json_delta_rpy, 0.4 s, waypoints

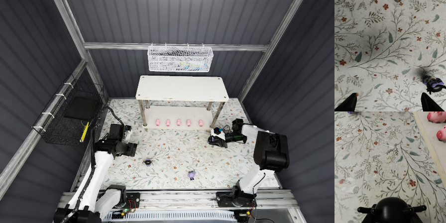R 310 -219 75, 12 82 -56, 99 -13 3, 36. L 231 277 143, 41 -9 -91, -22 -98 0, 82. Camera -118 70 885, 64 -1 -77, -1 -100 1

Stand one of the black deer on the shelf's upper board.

{"right": {"position": {"x": 20.3, "y": 5.5, "z": 167.8}, "rotation": {"roll": 0.4, "pitch": 1.4, "yaw": -16.2}, "grip": 0.32}, "left": {"position": {"x": 0.0, "y": 0.0, "z": 0.2}, "rotation": {"roll": -0.1, "pitch": 0.0, "yaw": -0.1}}}
